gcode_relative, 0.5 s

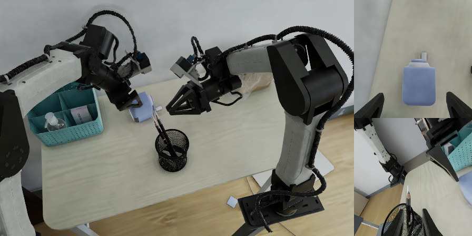R 277 -80 144, -21 96 -16, 83 9 -56, 25. L 381 14 107, 12 -50 -86, -97 -25 1, 83. Camera -122 2 740, 52 -13 -84, -23 -97 0

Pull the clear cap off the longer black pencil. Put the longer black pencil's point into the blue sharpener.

T1 G91 G1 X0.5 Y0.1 Z0.0 A0.2 B0.0 C0.1 S23.7
T2 G91 G1 X0.7 Y-0.6 Z0.3 A-0.2 B0.2 C-0.2 S81.7
